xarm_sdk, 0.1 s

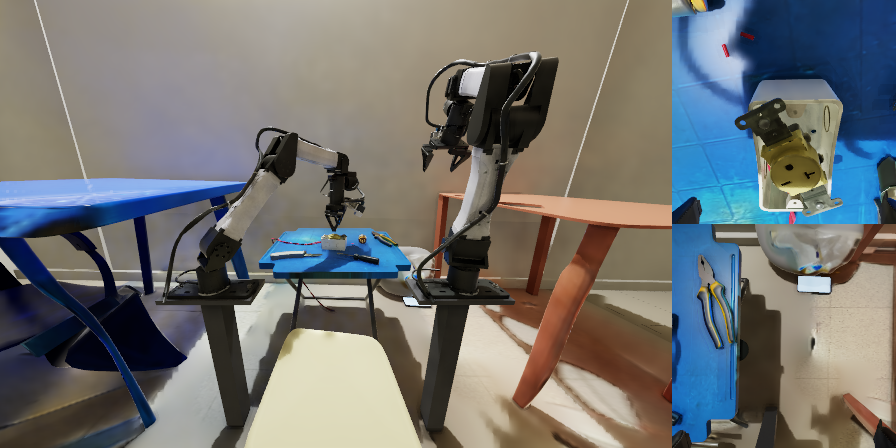R 272 -358 318, 47 0 -88, 0 -100 0, 92. L 323 3 96, -2 2 -100, -98 19 2, 91. Camera -417 2 301, 97 0 -26, 0 -100 0
right.set_servo_cartesian([271.8, -357.5, 318.2, 179.8, -28.3, -0.1])
right.set_gripper_position(850)
left.set_servo_cartesian([322.7, 2.6, 96.3, 178.7, 0.6, -100.8])
left.set_gripper_position(846)

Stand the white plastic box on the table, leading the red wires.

right.set_servo_cartesian([271.9, -357.5, 318.4, 179.8, -28.4, -0.1])
left.set_servo_cartesian([323.6, 1.2, 97.4, 179.2, 0.3, -100.8])
left.set_gripper_position(850)
